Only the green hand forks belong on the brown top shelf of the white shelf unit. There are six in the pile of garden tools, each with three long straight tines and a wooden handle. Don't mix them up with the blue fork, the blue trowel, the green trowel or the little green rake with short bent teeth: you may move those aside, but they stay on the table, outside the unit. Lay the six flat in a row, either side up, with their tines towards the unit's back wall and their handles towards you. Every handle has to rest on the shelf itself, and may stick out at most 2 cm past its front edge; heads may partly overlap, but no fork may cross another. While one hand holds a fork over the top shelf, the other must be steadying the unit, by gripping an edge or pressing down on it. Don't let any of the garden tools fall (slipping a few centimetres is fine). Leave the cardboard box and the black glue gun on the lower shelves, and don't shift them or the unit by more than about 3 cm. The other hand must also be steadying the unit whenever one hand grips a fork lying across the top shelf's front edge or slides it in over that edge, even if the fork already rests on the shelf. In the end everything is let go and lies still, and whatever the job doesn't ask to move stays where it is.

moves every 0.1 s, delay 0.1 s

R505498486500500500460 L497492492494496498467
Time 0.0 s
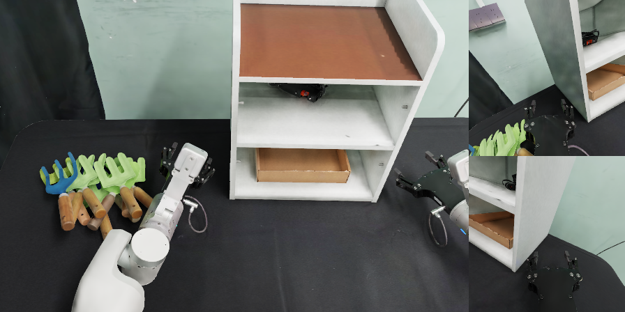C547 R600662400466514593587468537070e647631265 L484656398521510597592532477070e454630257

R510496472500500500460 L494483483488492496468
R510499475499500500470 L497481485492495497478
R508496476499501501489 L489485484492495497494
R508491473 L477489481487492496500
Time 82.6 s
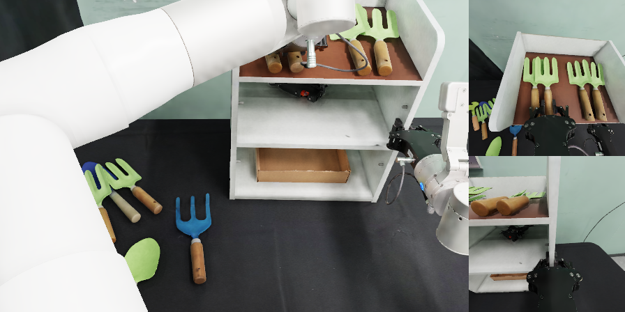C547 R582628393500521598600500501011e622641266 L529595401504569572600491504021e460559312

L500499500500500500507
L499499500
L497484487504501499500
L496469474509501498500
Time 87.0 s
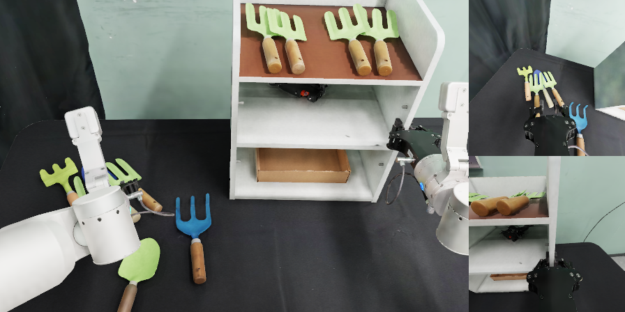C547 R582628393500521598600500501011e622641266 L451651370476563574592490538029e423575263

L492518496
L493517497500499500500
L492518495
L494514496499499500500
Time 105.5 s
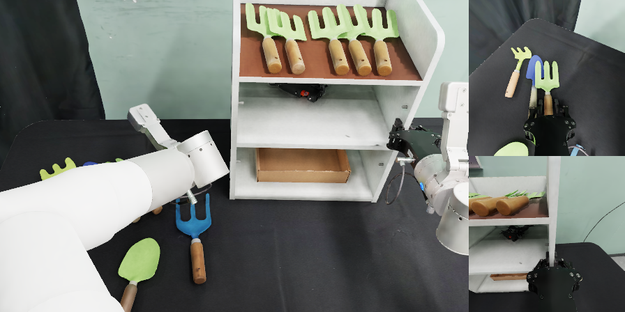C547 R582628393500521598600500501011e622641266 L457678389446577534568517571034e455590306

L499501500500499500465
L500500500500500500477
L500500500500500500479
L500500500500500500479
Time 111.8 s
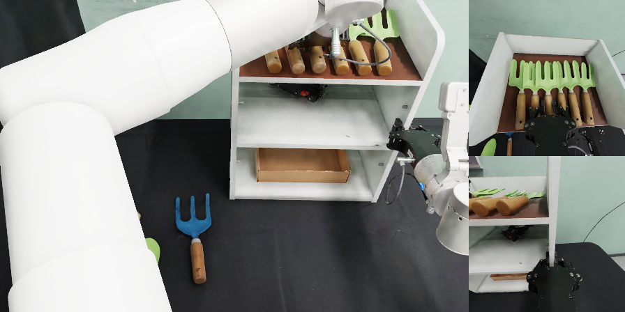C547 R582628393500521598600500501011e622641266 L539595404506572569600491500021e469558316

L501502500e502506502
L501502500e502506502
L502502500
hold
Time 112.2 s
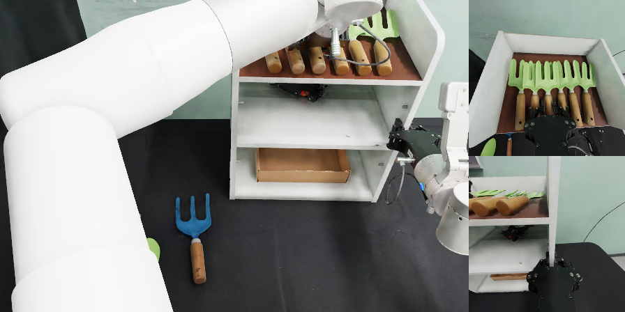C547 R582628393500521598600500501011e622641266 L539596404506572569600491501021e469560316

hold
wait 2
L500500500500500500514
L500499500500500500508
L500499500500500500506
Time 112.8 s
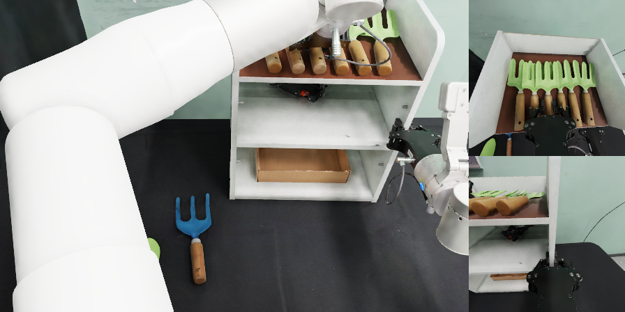C547 R582628393500521598600500501011e622641266 L539596404506572569600491501025e469560316

hold
L500478496505500500500
L500456493509500500500
L501464495507500500500
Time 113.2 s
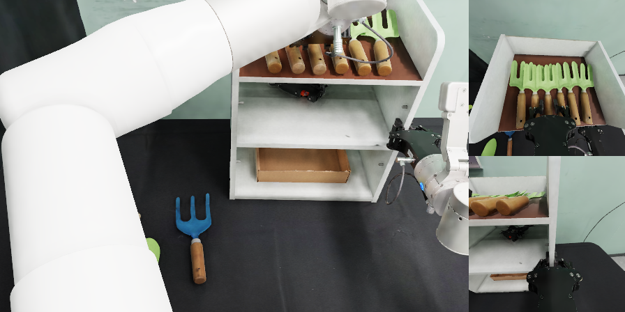C547 R582628393500521598600500501011e622641266 L539591403506570571600491500029e469559316

L500487498e499501500
Le500506501
L501502499
hold
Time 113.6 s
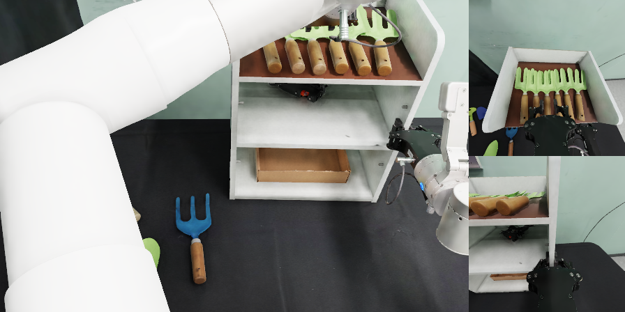C547 R582628393500521598600500501011e622641266 L539585403506567574600491500029e467558315

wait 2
R500499499500500500528 L501497485502502500500
R500499499500500500528 L501495471504505499500
R500500499500500500523 L500493466505506499500
R500501499500500500507 L498495470504504500500
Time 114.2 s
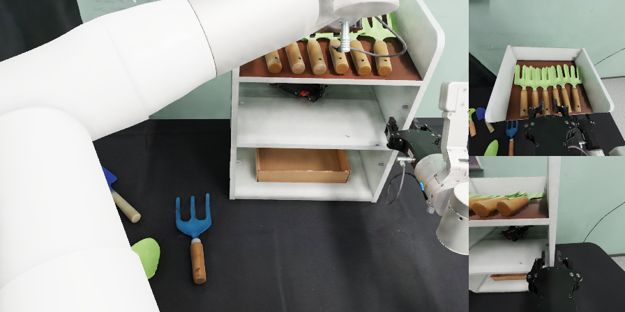C547 R581627393499521598600500501032e622641266 L540584397509565576600491496029e464558314

L499496478503503500500
R500500491 L500497484502502499500e489492492
R500500485 L499497488502502499500e490489492
R499501485 L498497490
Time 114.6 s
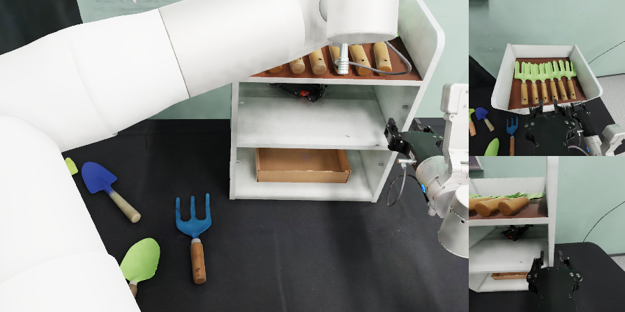C547 R582627392500520598600500500038e622641265 L540583387513562578599490491029e458558310

R499501488 L498498492
R499501490 L499499493501501500500
R500501491 L499498494
R500501491 L499498495e495491495
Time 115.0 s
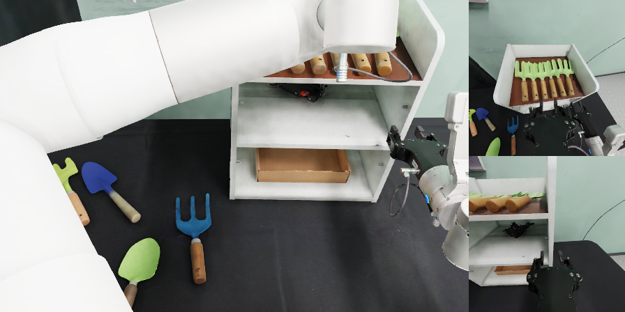C547 R581627387500521598600500500038e624642261 L539582383515560579599491488029e455556308

R500501492 L499498495501500500500e496489495
R499501492 L498497495
R499501494 L499499497501501500500
R499501497 L499499499
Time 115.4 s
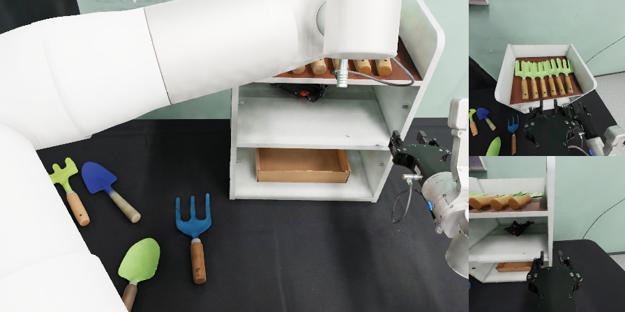C547 R582627384500521598600500500038e624642259 L540581381515559579599491487029e454553307

hold
hold
hold
hold
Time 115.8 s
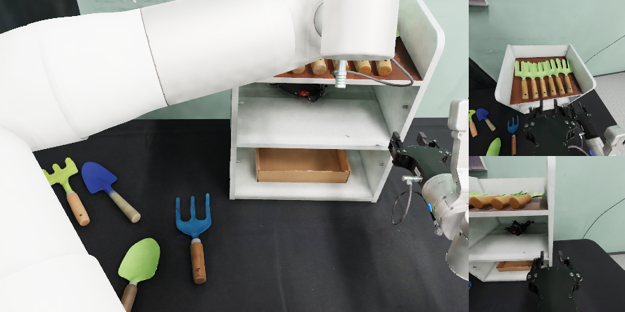C547 R581628383500521598600500501038e624642258 L539581381516559579599491487029e453553306

hold
hold
hold
hold
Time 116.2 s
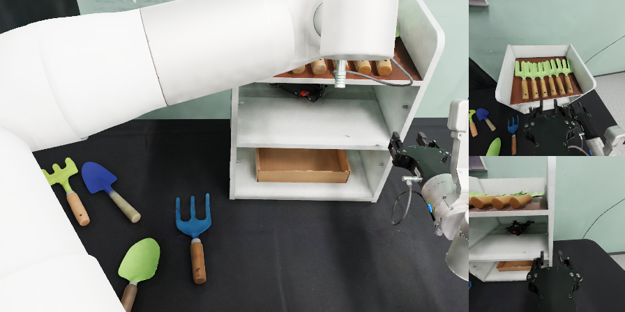C547 R581628383500521598600500501038e624642258 L539581381516559579599491487029e453553306

hold
hold
hold
hold
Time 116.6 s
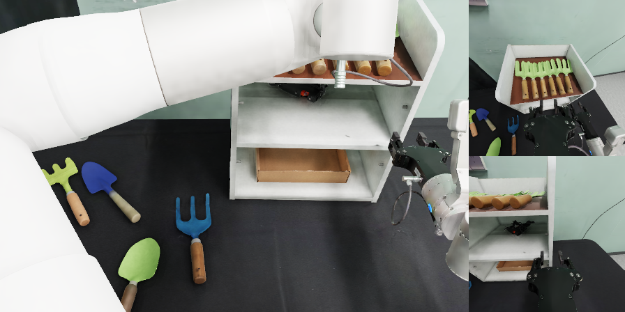C547 R581628383500521598600500501038e624642258 L539581381516559579599491487029e453553306

hold
hold
hold
hold
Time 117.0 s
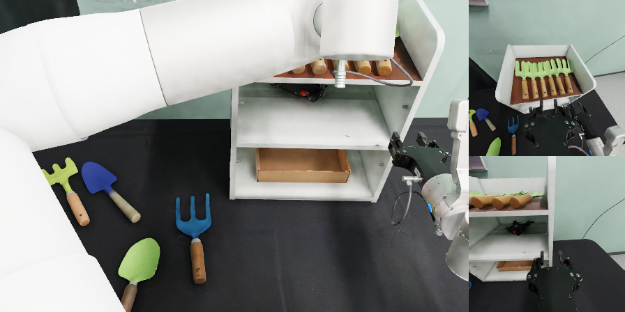C547 R581628383500521598600500501038e624642258 L539581381516559579599491487029e453553306

done
